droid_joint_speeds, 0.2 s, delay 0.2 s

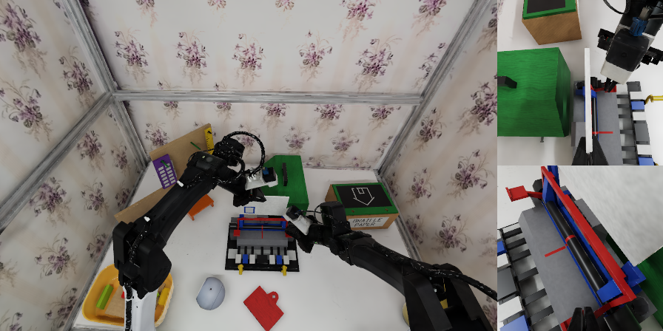R joints 17 93 48 -1 -33 -32, 355 -97 108, 39 70 -60, 88 -47 3, 0. L joints -26 117 119 -63 38 54, 389 -1 245, 6 -71 -70, -100 -2 -7, 3. Camera -55 17 851, 69 4 -72, 5 -100 -1

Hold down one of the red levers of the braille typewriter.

[0.00, 0.00, -0.01, 0.00, 0.00, -0.01, 1.00, 0.00, 0.01, 0.00, 0.00, 0.00, 0.00, 1.00]
